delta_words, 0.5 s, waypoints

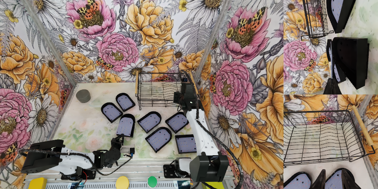R 240 620 509, 11 62 78, 99 -3 -12, 29. L -131 792 312, 30 26 92, -10 96 -24, 2. Camera 890, -1 77 64, 100 1 0

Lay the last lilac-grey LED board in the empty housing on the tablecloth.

R left 5 up 2 away 7 tipaway 2 ccw 3 tipleft 1 open 1 L right 4 up 9 away 3 tipaway 1 ccw 1 tipright 2 close 2
